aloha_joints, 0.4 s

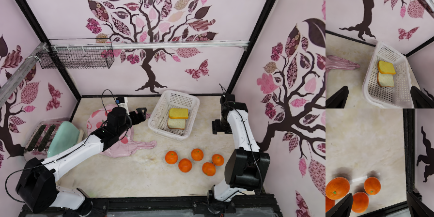R joints -11 91 83 -73 12 -3, 303 -391 186, 11 -21 -97, -16 -97 19, 82. L joints -35 84 59 4 -9 -38, 394 61 261, 85 -39 -36, -16 -84 53, 94. Camera -120 -63 913, 63 -1 -77, -2 -100 -1
[-0.613, 1.471, 1.031, 0.064, -0.157, -0.669, 1.00, -0.188, 1.595, 1.440, -1.268, 0.201, -0.049, 0.87]

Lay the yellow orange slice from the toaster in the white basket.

[-0.614, 1.470, 1.027, 0.060, -0.158, -0.668, 1.00, -0.188, 1.595, 1.440, -1.268, 0.201, -0.049, 0.88]
